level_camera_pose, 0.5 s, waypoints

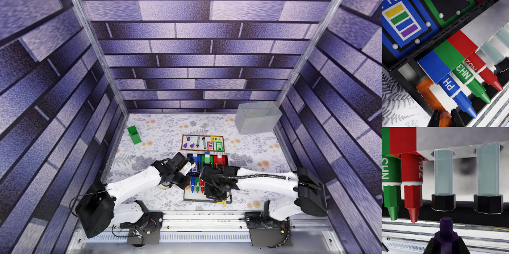R 96 807 231, -23 97 -4, 96 22 -18, 21. L -18 803 298, 45 89 8, 72 -31 -62, 14. Camera 886, 0 76 65, 100 0 0
R524702308477597496596522482021 L496701324545589508572469438014

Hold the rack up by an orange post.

R524702309476597497596523484009 L495701324545589508572469438000
